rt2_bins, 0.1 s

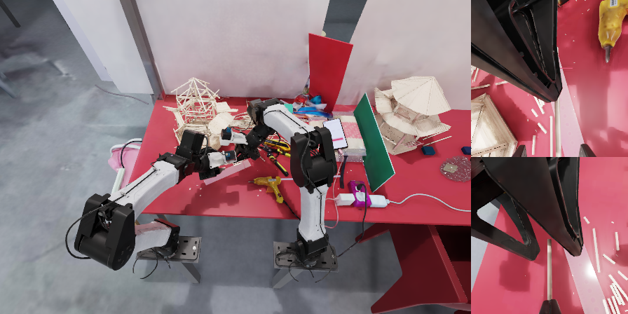R 289 24 126, -32 59 -74, 95 25 -21, 2. L 273 76 120, 48 -51 -71, -88 -24 -41, 40. Camera -196 -3 849, 57 3 -82, 6 -100 0

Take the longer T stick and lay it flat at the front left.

0 128 128 128 128 128 128 255 128 128 128 128 128 128 151
